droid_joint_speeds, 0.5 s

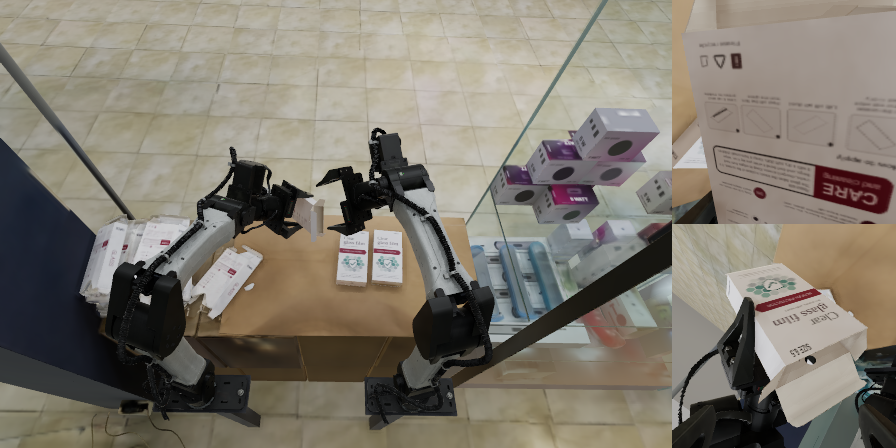R joints 14 94 96 -61 -42 84, 345 -39 275, 20 74 -64, -78 -28 -57, 93. L joints -17 95 72 -23 34 -85, 393 20 188, 39 -70 -59, 62 -27 73, 77. Camera -129 -47 943, 54 -1 -84, 1 -100 2

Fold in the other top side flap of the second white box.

[0.00, 0.00, -0.01, 0.00, 0.01, 0.01, 0.00, 0.00, 0.00, 0.00, 0.00, 0.00, 0.00, 0.20]
